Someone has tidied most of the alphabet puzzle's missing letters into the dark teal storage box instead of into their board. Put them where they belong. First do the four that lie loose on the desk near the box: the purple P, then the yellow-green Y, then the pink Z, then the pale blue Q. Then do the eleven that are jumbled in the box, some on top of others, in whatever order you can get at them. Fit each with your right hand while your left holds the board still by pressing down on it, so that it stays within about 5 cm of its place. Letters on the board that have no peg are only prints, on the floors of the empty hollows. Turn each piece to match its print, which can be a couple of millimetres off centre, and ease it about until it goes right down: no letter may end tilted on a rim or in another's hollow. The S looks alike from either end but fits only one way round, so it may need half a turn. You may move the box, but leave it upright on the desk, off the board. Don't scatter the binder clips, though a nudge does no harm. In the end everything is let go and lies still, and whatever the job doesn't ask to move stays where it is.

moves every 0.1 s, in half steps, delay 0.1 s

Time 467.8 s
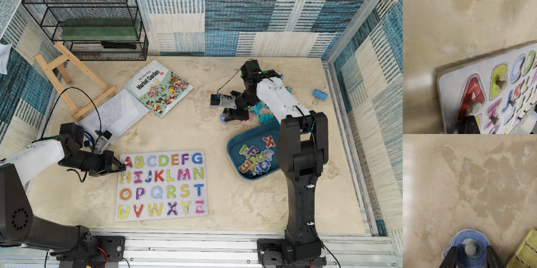C566 R513697354450586502497496600028 L427693304563577506577436504000

L485526487493500512500
L485526487493500512500
L485526487493500512500
L485526487493500512500
L485526487493500512500
L485526487493500512500
R500498502500500500494 L487526487493500512500
R500498502500500500494 L485526487493500512500
R500498502500500500488 L485526487493500512500
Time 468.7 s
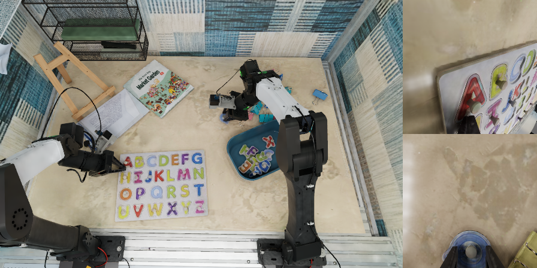C566 R512697354450586502497496600024 L427693304563577506577436504000

R500498502500500500488 L485526487493500512500
R500498500500500500490 L487526487493500512500
R500500500500500500493 L487526487493500512500
R500502498498500500495 L485526487493500512500
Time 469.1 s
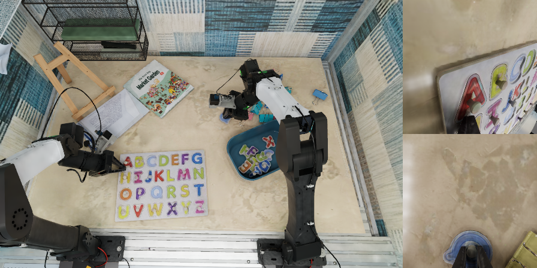C566 R512696355450586503497495600009 L427693304563577506577436504000

R500500498498500500495 L485526487493500512500
R500500498498500500495 L485526487493500512500
R500500498498500500495 L485526487493500512500
R502492498500500500504 L485526487493500512500
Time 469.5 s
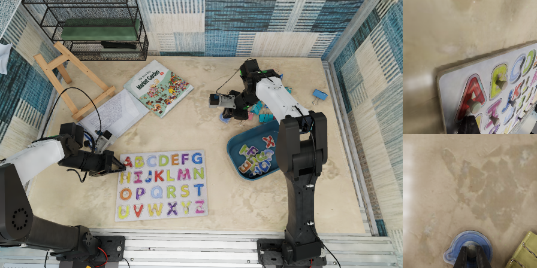C566 R512696355450586502497496600008 L427693304563577506577436504000

R504482498 L487526487493500512500
R508462498 L487526487493502512500
R510442500 L485526487493500512500
R508446502 L485526487493500512500
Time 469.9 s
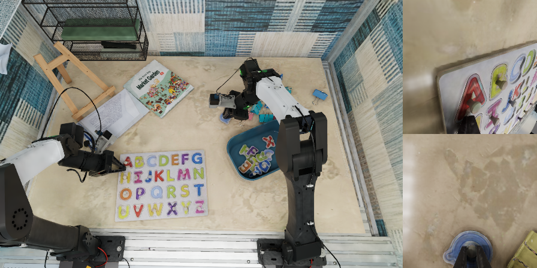C566 R512695354450586501497497600008 L427693304563577506577436504000

R506458500 L485526487493500512500
R506472496 L487526487493500512500
R504476498 L485526487493500512500
R504476502 L485526487493500512500
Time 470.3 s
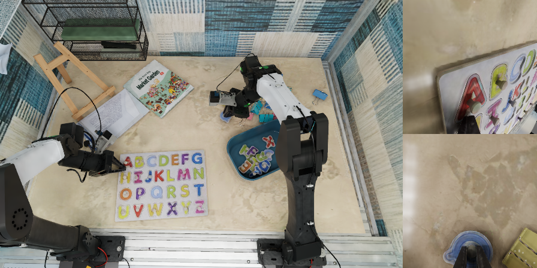C566 R512692354450587500497499600008 L427693304563577506577436504000

R502476504506498502500 L485526487493500512500
R502478506 L485526487493500512500
R502484504 L485526487493500512500
R500492504 L485526487493500512500
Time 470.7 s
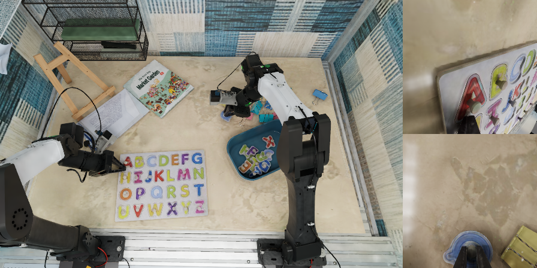C566 R513690354450586501496497600008 L427693304563577506577436504000

L485526487493500512500
L485526487493500512500
L487526487493502512500
L487526487493500512500
L485526487493500512500
L485526487493500512500
L485526487493500512500
L485526487493500512500
L485526487493500512500
L485526487493500512500
R489488486500496498500 L485526487493500512500
R479474473500494498500 L485526487493500512500
R462470452500488496500 L485526487493500512500
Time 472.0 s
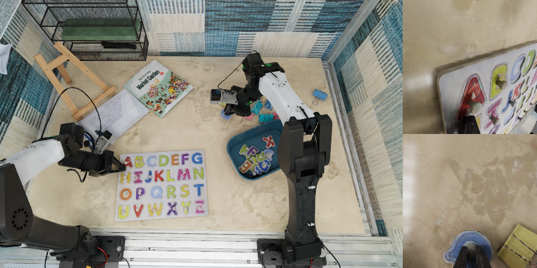C566 R513689354449586501496496600008 L427693304563577506577436504000

R447470434500484496500 L487526487493502512500
R443480427500484494500 L485526487493500512500
R445496426498484492500 L485526487493500512500
R451506430500486492500 L485526487493500512500
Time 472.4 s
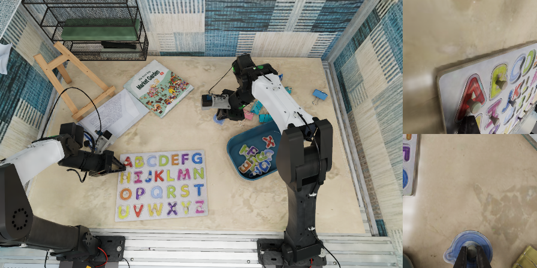C566 R504683345449586497487496599008 L427693304563577506577436504000

R455510440502490492500 L485526487493500512500
R455510440504490490500 L485526487493500512500
R451506442506490492500 L485526487493500512500
R453506444506490492500 L485526487493500512500
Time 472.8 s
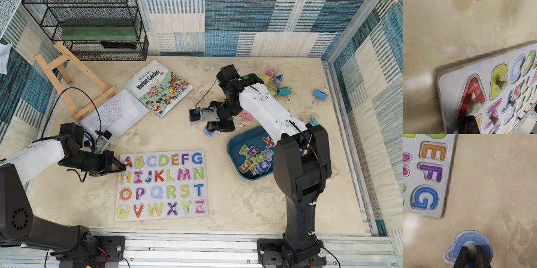C566 R495683333451587491478498598008 L427693304563577506577436504000

R451508442506490492500 L485526487493500512500
R451510444506490490500 L485526487493500512500
R456510446506492490500 L487526487493502512500
R453510444506492492500 L487526487493502512500
